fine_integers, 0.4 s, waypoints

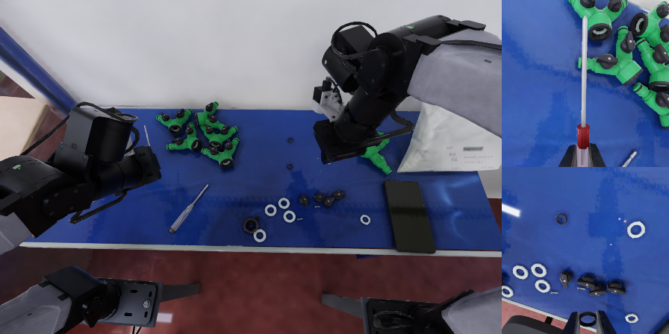R 292 -128 118, -3 13 -99, 34 -93 -13, 14. L 266 244 99, 55 -1 -83, 29 -94 20, 10. Camera 58 0 549, 43 6 -90, 7 -100 -4
29230,-12822,11818,-29612,-5158,99,1438,26616,24351,9885,28572,5174,8594,1002

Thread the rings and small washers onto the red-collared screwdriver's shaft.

28265,-13387,18318,-28281,-5238,-494,880,28072,17431,12885,25861,374,11653,0
